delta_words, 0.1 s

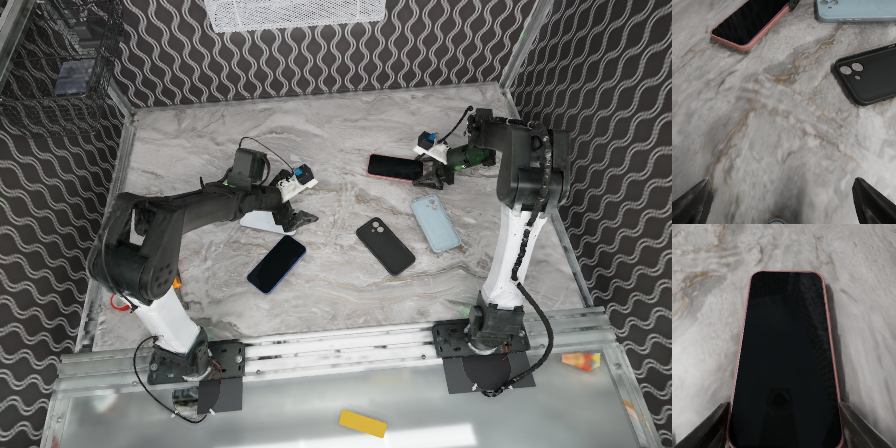R 203 834 585, -77 62 13, 18 1 98, 75. L -84 787 462, 73 63 27, 34 1 -94, 92. Camera 848, -2 89 46, 100 2 0

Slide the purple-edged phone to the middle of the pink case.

R up 2 away 1 tipaway 0 close 41 L right 0 tipaway 0 open 1
